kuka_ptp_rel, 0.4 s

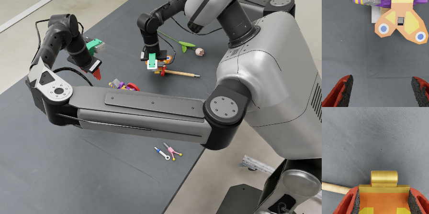R joints 28 149 -77 -9 -92 -44, 424 -194 96, -10 -8 -99, 89 45 -12, 43. L joints -49 152 -86 -13 77 30, 488 129 276, 1 -27 -96, -100 8 -3, 53. Camera -115 694 983, 34 -58 -74, -86 -50 0

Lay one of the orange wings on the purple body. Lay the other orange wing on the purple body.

R: PTP_REL {A1 3.63, A2 6.65, A3 -1.40, A4 1.78, A5 3.34, A6 17.70}
R: GRIP(0.0)
L: PTP_REL {A1 -0.01, A2 -0.08, A3 0.34, A4 0.14, A5 -0.08, A6 0.01}
L: GRIP(54.3)
